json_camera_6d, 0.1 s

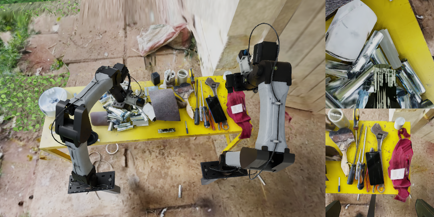R 303 -96 772, -3 2 100, 99 -11 3, 92. L -161 1 951, 29 57 77, -35 81 -47, 16. Camera 948, -2 -45 -89
{"right": {"position": [0.303, -0.096, 0.772], "rotation": [-0.112, -0.994, 0.014, 0.993, -0.111, 0.027], "gripper": 0.092}, "left": {"position": [-0.161, 0.001, 0.951], "rotation": [0.888, 0.134, -0.440, -0.354, 0.810, -0.468], "gripper": 0.016}}

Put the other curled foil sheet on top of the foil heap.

{"right": {"position": [0.303, -0.097, 0.772], "rotation": [-0.111, -0.994, 0.013, 0.993, -0.111, 0.027], "gripper": 0.092}, "left": {"position": [-0.175, -0.028, 0.953], "rotation": [0.840, 0.214, -0.499, -0.447, 0.794, -0.412], "gripper": 0.012}}
